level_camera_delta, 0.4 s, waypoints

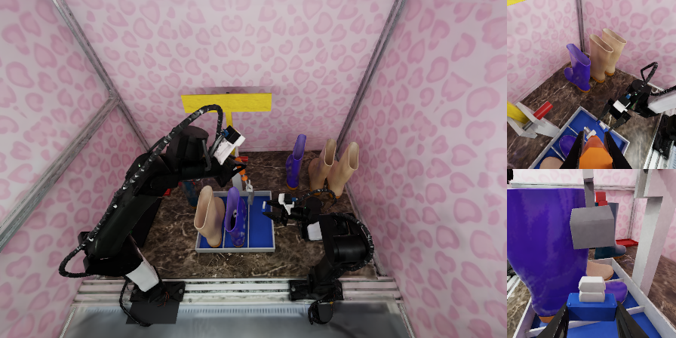R 40 730 383, -98 -1 19, 19 2 98, 47. L -48 441 375, 71 51 49, 58 -2 -82, 20. Camera 889, -2 78 63, 100 2 0

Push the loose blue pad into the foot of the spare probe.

R500500500500500500457 L499497499501500499480
